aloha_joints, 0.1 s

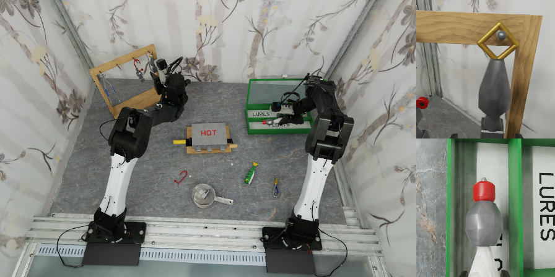R joints -11 138 122 -74 -29 -107, 474 -315 67, 8 47 -88, 99 6 13, 24. L joints -22 136 97 42 -61 -1, 605 223 197, 78 63 2, 63 -78 3, 40. Camera -149 -6 903, 53 0 -85, 3 -100 1
[-0.389, 2.376, 1.687, 0.739, -1.068, -0.020, 0.42, -0.193, 2.408, 2.127, -1.286, -0.500, -1.861, 0.25]

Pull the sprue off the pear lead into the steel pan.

[-0.372, 2.405, 1.715, 0.736, -1.026, 0.000, 0.43, -0.194, 2.409, 2.087, -1.227, -0.500, -1.859, 0.00]
